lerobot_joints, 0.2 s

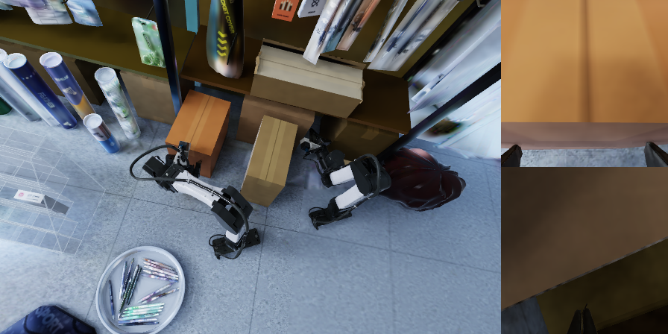R joints 0 91 11 84 -4 -63, 368 -218 182, 99 8 7, -3 -45 89, 0. L joints 40 95 70 -47 53 61, 352 350 179, 65 -49 -58, -54 -84 9, 92. Camera -118 380 1186, 34 -24 -91, -29 -95 15
{"right_j1.pos": 0.1, "right_j2.pos": 91.1, "right_j3.pos": 10.7, "right_j4.pos": 84.0, "right_j5.pos": -4.0, "right_j6.pos": -63.3, "right_grip.pos": 0, "left_j1.pos": 39.8, "left_j2.pos": 95.4, "left_j3.pos": 70.2, "left_j4.pos": -47.4, "left_j5.pos": 53.1, "left_j6.pos": 61.3, "left_grip.pos": 100}

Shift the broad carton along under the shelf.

{"right_j1.pos": 3.2, "right_j2.pos": 91.9, "right_j3.pos": 12.3, "right_j4.pos": 83.3, "right_j5.pos": -0.8, "right_j6.pos": -63.5, "right_grip.pos": 0, "left_j1.pos": 32.5, "left_j2.pos": 95.1, "left_j3.pos": 69.0, "left_j4.pos": -37.6, "left_j5.pos": 53.8, "left_j6.pos": 47.1, "left_grip.pos": 100}
